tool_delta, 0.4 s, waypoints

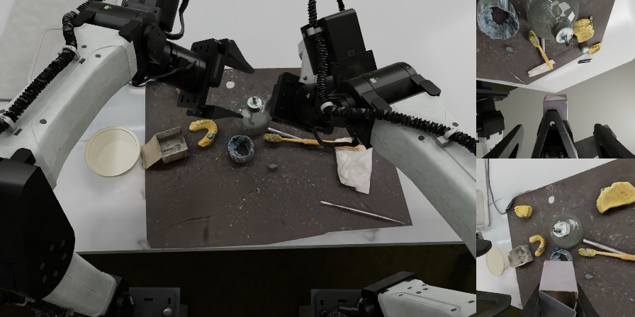R 62 543 309, -39 83 40, 89 46 -7, 29. L 0 520 325, 77 64 4, 25 -35 90, 71. Camera 698, -1 93 38, 100 1 0

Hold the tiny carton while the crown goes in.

R500500500500500500498 L495495506503494497499
